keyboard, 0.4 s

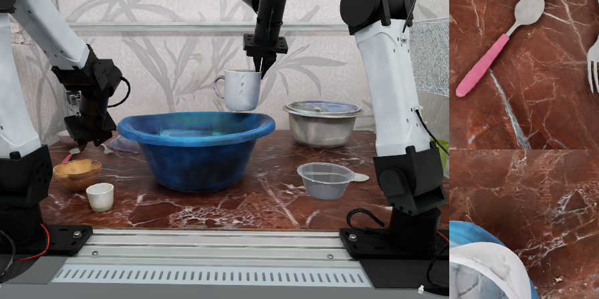R 89 67 840, -9 90 43, 100 8 4, 9. L -350 240 787, -39 77 51, 73 -8 68, 36. Camera 303, 0 31 95, 100 0 0

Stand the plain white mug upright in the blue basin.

R> a41 f12 s18 q6 x9 L> d3 r6 s12 k3 q7 l2
